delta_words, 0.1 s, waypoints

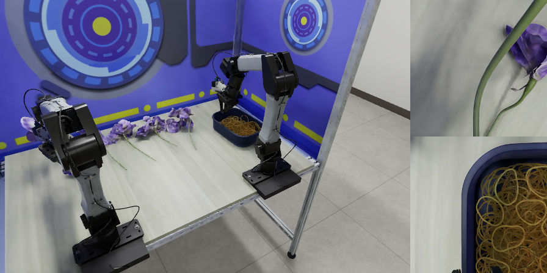R 87 629 1094, -25 96 15, 77 10 63, 21. L -487 616 722, -29 95 15, 51 2 86, 1. Camera 765, 0 58 82, 100 0 0

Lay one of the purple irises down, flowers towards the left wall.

R right 15 down 11 away 7 tipnear 1 ccw 1 tipright 5 close 1 L left 1 up 21 away 9 tipaway 2 ccw 2 tipleft 1 close 1
